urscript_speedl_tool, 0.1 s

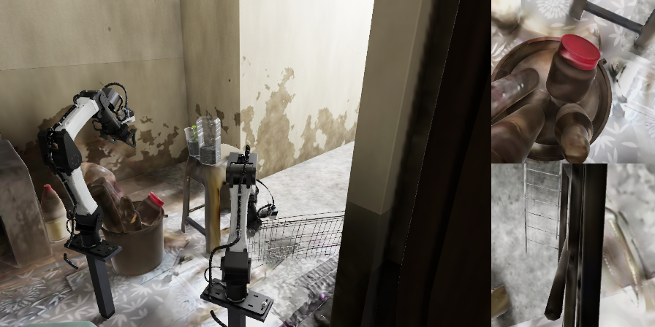R 39 810 1182, 19 92 35, 27 29 -92, 16. L -502 446 1268, 19 86 47, 92 1 -40, 94. Camera 1107, 0 39 92, 100 0 0

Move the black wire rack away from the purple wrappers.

speedl(in_tool([-0.015, -0.001, 0.000, -0.01, -0.06, 0.01]), a=5) # right
rq_move(255) # right
speedl(in_tool([0.000, 0.000, 0.000, 0.00, 0.00, 0.00]), a=5) # left
rq_move(0) # left
